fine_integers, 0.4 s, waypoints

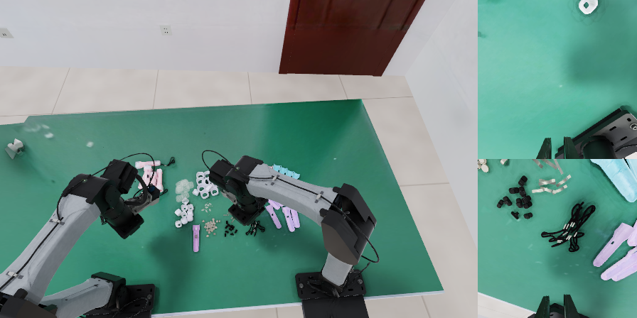R 186 -85 117, -8 -10 -99, 68 -73 2, 13. L 171 256 145, -1 0 -100, -71 -70 1, 12. Camera -85 -31 900, 52 -3 -85, -7 -100 0
18644,-8494,11739,28597,11166,-1780,1328,17071,25555,14547,28983,-12065,-164,1157

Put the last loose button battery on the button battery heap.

19193,-10105,16977,28900,12090,-67,1426,17078,25547,14546,28972,-12066,-135,1168
